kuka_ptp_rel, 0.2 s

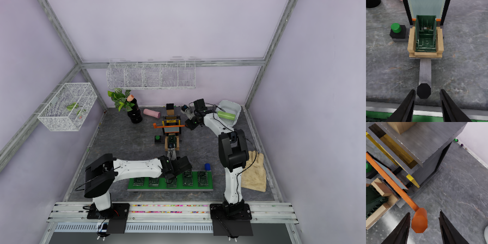R joints 17 117 94 -34 -18 -26, 478 -104 126, 41 45 -79, 74 -67 1, 43. L joints -69 106 70 -37 -42 -66, 247 -10 86, 69 5 -72, 7 -100 0, 42. Camera -128 -87 884, 63 2 -77, 1 -100 -2

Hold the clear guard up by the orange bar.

R: PTP_REL {A1 0.07, A2 -0.05, A3 0.05, A4 -0.15, A5 0.23, A6 -0.03}
R: GRIP(42.1)
L: PTP_REL {A1 0.01, A2 -0.18, A3 -0.19, A4 0.08, A5 -0.07, A6 -0.02}
L: GRIP(40.1)
